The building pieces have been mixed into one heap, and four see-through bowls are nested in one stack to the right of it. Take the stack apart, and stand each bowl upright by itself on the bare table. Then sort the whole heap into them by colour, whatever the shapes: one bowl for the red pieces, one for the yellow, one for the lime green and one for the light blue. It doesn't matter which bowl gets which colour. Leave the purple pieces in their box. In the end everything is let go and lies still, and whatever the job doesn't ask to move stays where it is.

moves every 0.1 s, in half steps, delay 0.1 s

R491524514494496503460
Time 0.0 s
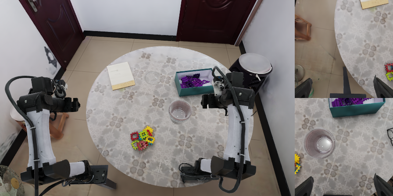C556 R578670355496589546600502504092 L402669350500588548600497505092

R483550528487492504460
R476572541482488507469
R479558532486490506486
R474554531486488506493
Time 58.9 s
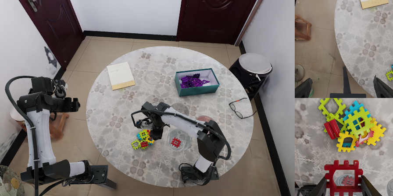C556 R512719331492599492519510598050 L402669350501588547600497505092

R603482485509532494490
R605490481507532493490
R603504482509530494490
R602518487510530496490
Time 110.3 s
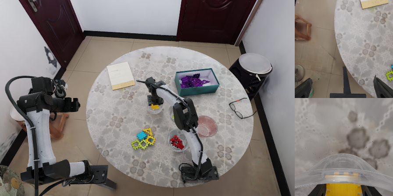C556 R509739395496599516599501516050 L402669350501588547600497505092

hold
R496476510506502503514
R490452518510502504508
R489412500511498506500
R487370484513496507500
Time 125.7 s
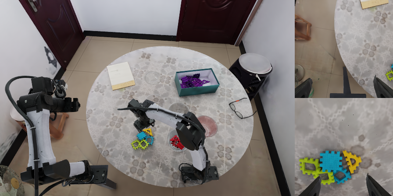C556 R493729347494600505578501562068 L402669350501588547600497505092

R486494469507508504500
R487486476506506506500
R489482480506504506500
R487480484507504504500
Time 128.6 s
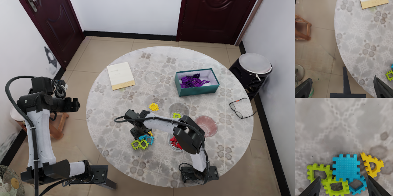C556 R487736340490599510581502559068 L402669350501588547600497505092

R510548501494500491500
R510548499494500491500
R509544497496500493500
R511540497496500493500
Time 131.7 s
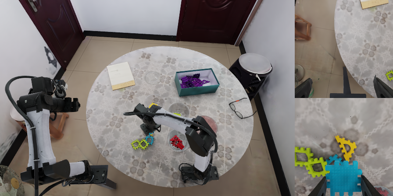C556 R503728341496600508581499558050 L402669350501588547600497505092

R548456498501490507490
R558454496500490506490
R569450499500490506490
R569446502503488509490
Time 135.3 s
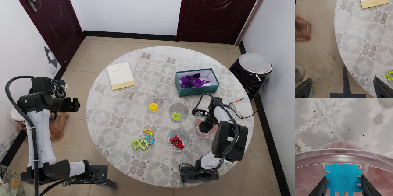C556 R587736349497600502570501571050 L402669350501588547600497505092

R492508500501500507490
R491502503503500506490
R490500504503498506490
R490498504503498506490
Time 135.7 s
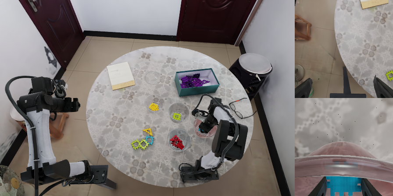C556 R587738349496600502570501571050 L402669350501588547600497505092

R489498503503498506490
R490498504503500506490
R491498503503500506490
R493498501
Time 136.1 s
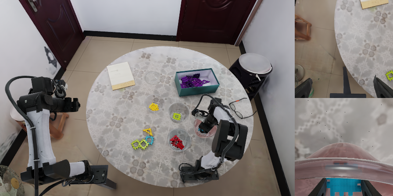C556 R587738349495600502570502571050 L402669350501588547600497505092

R496498501
hold
hold
hold
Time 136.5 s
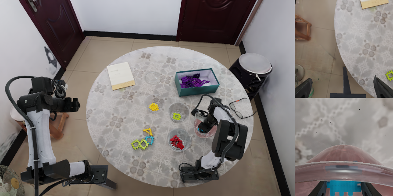C556 R586738349493600503570503571050 L402669350501588547600497505092

hold
R507472516509500497514
R510448530517500494508
R500408523516500496500
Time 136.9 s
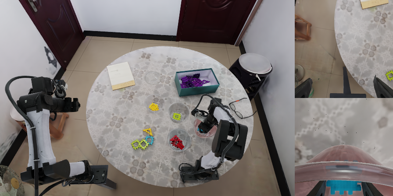C556 R586738349493600503570502571056 L402669350501588547600497505092

R489374514511500497500
R463370514511498497500
R442378518513496499500
R425408515510496499500
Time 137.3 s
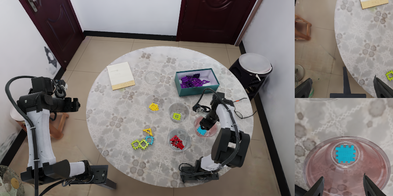C556 R583721349494600505569501573058 L402669350501588547600497505092

R422432515510498501500
R425450512508500500500
R422462512507502501500
R416470515508502503500
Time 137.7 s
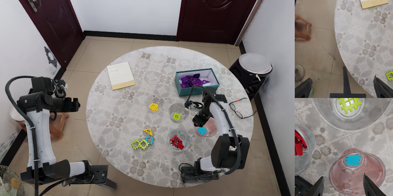C556 R570713350493600506564500577058 L402669350501588547600497505092

R419474515508504503500
R418484514504504501488
R416494515504504501488
R415504516501504501494
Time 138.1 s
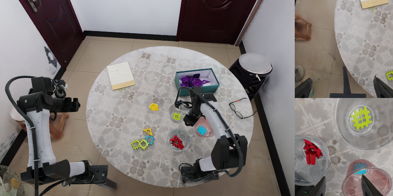C556 R556712350491599507561500579050 L402669350501588547600497505092

R415512514500504500500
R414510512500504500500
R416506512503504500500
R416508515506504500500
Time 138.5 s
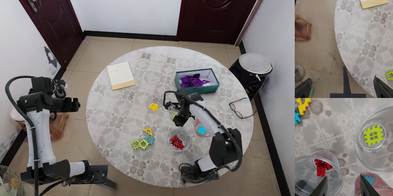C556 R542715350490599505559502581047 L402669350501588547600497505092

R416512515506502500500
R418514514
R419516512504502499500
R415516514
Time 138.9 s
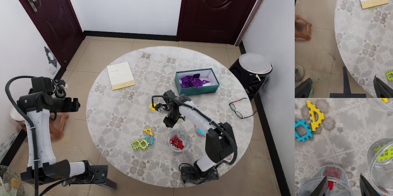C556 R529719350489599505556502583047 L402669350501588547600497505092

R418516514504502499500
R418518514
R419520512506502500500
R422518512506502500500
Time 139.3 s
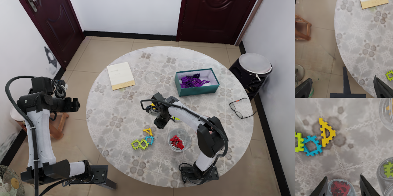C556 R516724350488599504555503584047 L402669350501588547600497505092

R443510511506502497500
R455512511506504497500
R460514508504504496500
R462516507504504496500
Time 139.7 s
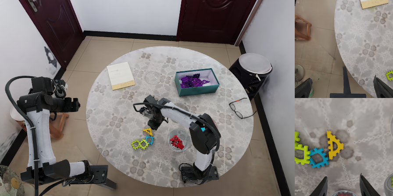C556 R508728349489599504554503584047 L402669350501588547600497505092

R465516507
R469510508504502496500
R472506508
R472506508
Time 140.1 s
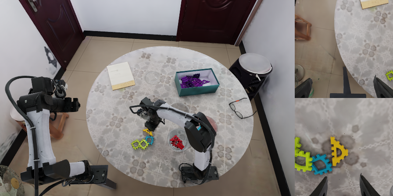C556 R505731349490599503554503584047 L402669350501588547600497505092

R475506505
R473506507
R474506508504502499500
R479502510
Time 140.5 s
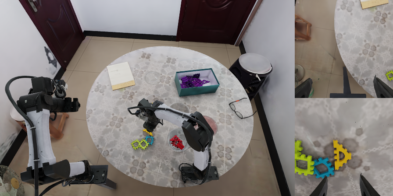C556 R503733348491600502554503584047 L402669350501588547600497505092

R483498511
R483494511
R483494511
R483494511
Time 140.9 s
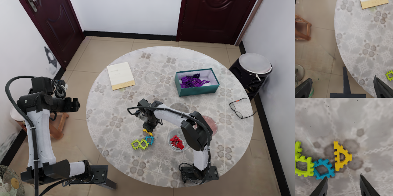C556 R502733348491600502554503584047 L402669350501588547600497505092

R489498508
R496500504
hold
hold
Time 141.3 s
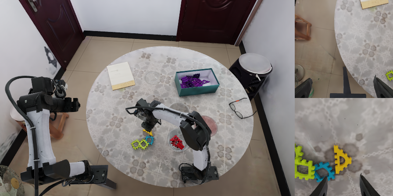C556 R500733349491600504555502584047 L402669350501588547600497505092

hold
hold
hold
R501524496
R501542493
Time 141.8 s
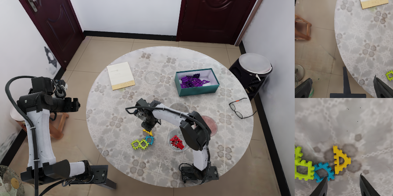C556 R500733350491599505555501584047 L402669350501588547600497505092

R509556486
R521562476494500491500
R521554479496500493500
R520544480496500493500
